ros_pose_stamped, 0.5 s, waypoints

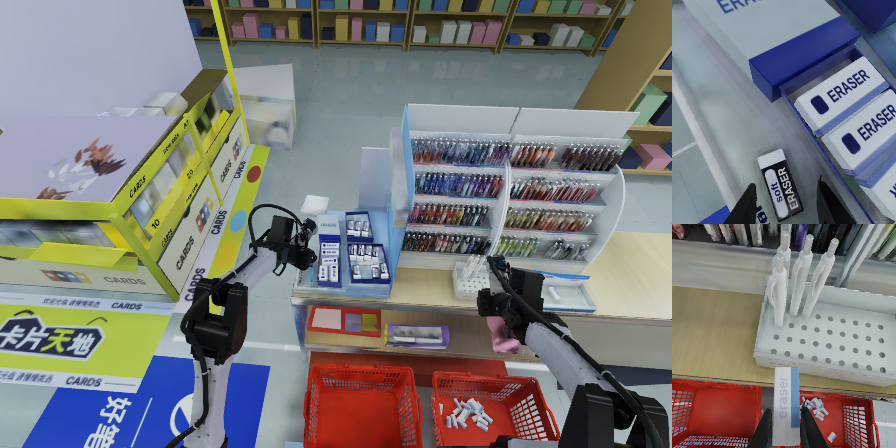R 379 -368 119, 70 -4 -72, -1 -100 5, 16. L 558 123 62, 48 -45 -75, -59 -80 10, 36. Camera -62 42 892, 68 -1 -74, -1 -100 0
right_pose: {position: {x: 0.3792, y: -0.3679, z: 0.1186}, orientation: {x: 0.927, y: 0.006, z: 0.375, w: 0.024}}
right_gripper: {position: 0.0161}
left_pose: {position: {x: 0.5582, y: 0.1231, z: 0.0624}, orientation: {x: 0.893, y: -0.278, z: 0.319, w: 0.154}}
left_gripper: {position: 0.0355}

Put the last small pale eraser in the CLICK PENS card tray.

right_pose: {position: {x: 0.3974, y: -0.5510, z: 0.1014}, orientation: {x: 0.933, y: 0.020, z: 0.360, w: 0.015}}
right_gripper: {position: 0.0015}
left_pose: {position: {x: 0.5614, y: 0.1231, z: 0.0663}, orientation: {x: 0.891, y: -0.277, z: 0.325, w: 0.153}}
left_gripper: {position: 0.0341}
